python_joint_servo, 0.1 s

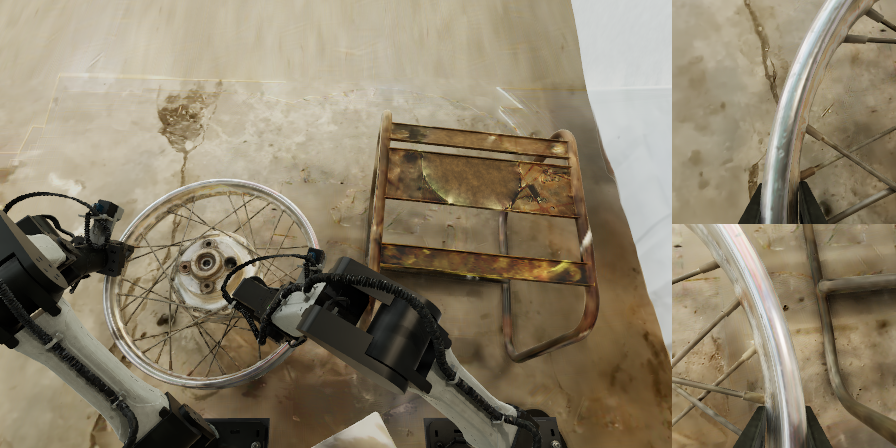R joints 60 136 72 -21 33 74, 274 62 191, 51 -21 -84, -29 -96 6, 24. L joints 44 140 76 -9 30 53, 384 481 187, 54 -18 -82, -26 -96 4, 21. Camera 14 13 1059, 44 0 -90, 0 -100 -1
right.servo_j([1.043, 2.375, 1.251, -0.359, 0.570, 1.294])
right.gripper.move(0.024)
left.servo_j([0.765, 2.439, 1.330, -0.151, 0.530, 0.933])
left.gripper.move(0.021)

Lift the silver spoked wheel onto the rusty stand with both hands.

right.servo_j([1.051, 2.310, 1.268, -0.318, 0.638, 1.243])
right.gripper.move(0.000)
left.servo_j([0.763, 2.311, 1.295, -0.169, 0.558, 0.922])
left.gripper.move(0.000)
